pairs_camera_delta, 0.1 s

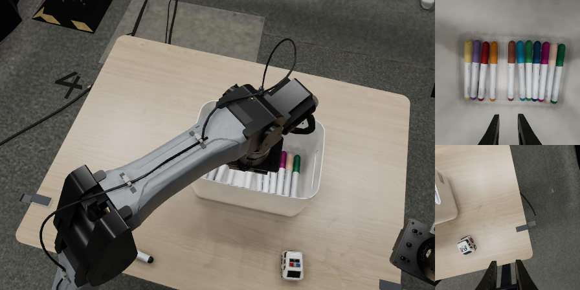R 296 156 564, 17 13 98, 89 40 -21, 22. L 62 29 739, 4 24 97, 98 16 -8, 22. Camera 807, 0 -46 -89

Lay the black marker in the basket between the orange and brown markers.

R: position x=+0 y=+0 z=+0 grip=-1 | L: position x=-56 y=+10 z=-66 rotation rx=-0.5 ry=-5.5 rz=-15.0 grip=-1
